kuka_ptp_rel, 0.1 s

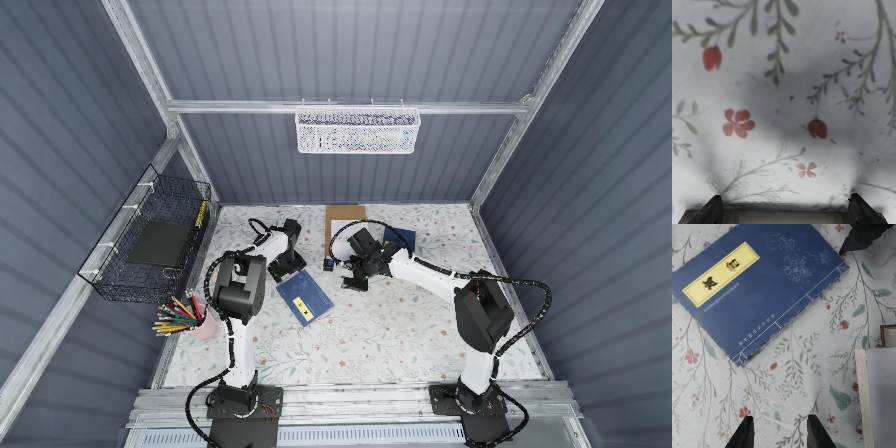R joints 40 109 83 -38 -18 -42, 316 27 107, 11 50 -86, 99 -9 7, 29. L joints -13 124 88 -55 -2 -50, 393 224 14, 2 4 -100, 60 -80 -2, 74. Camera -98 55 913, 63 -1 -78, -1 -100 0

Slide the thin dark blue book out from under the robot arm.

R: GRIP(27.9)
L: PTP_REL {A1 -0.73, A2 -1.09, A3 -1.61, A4 0.68, A5 0.54, A6 -0.89}
L: GRIP(75.2)
